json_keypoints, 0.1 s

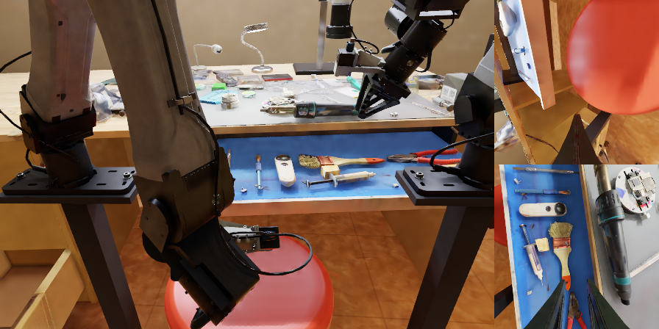R 239 -198 45, 19 47 -86, 98 -7 17, 31. L -32 97 -85, 70 -4 -71, -71 -6 -70, 0. Camera -414 1 270, 88 7 -48, 6 -100 -3
{"right": {"points": [217.0, -254.1, 149.0, 214.5, -196.3, 40.9, 264.3, -199.8, 49.7]}, "left": {"points": [-116.1, 101.9, 1.0, -39.3, 96.8, -91.5, -25.0, 98.1, -77.6]}}

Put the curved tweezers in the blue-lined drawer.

{"right": {"points": [247.6, -242.7, 195.0, 264.0, -183.3, 89.4, 306.5, -201.8, 96.0]}, "left": {"points": [-116.1, 101.9, 1.1, -39.3, 96.8, -91.6, -25.0, 98.1, -77.6]}}
